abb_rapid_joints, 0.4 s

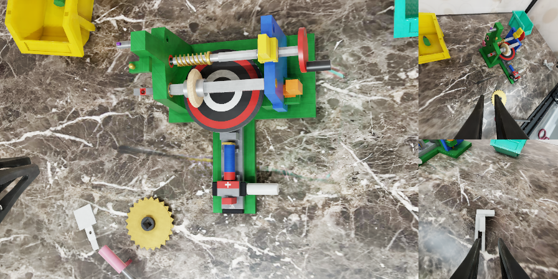R joints -64 69 27 -49 -48 -94, 175 -378 55, 66 34 -67, 48 -88 3, 31. L joints -2 68 58 -46 30 12, 295 216 202, 50 -51 -71, -47 -84 27, 18. Camera 299 -189 692, 7 32 -95, 3 -95 -32
T_ROB_R: MoveAbsJ [-64.5,69.1,26.9,-49.3,-47.9,-93.8], vmax, fine, tool0;
T_ROB_R: g_MoveTo 30.5;
T_ROB_L: MoveAbsJ [-1.9,67.7,58.5,-46.1,30.5,12.0], vmax, fine, tool0;
T_ROB_L: g_MoveTo 18.0;

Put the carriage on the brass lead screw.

T_ROB_R: MoveAbsJ [-64.8,68.4,25.9,-51.5,-51.0,-94.8], vmax, fine, tool0;
T_ROB_R: g_MoveTo 30.9;
T_ROB_L: g_MoveTo 17.7;
